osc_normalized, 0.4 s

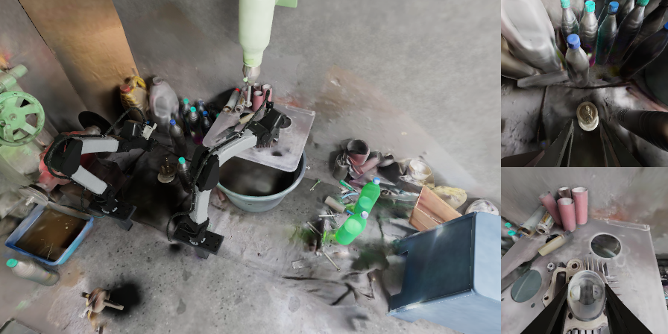R 490 -369 454, 79 21 -57, 24 -97 -3, 47. L 361 183 288, 72 -8 -69, -15 -99 -4, 36. Camera -377 -610 1354, 56 21 -80, 34 -94 -1

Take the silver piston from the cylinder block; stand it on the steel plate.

[-0.126, 0.011, 0.259, -0.016, -0.034, -0.136, 0.98, 0.000, 0.000, 0.000, 0.000, 0.000, 0.000, 0.20]
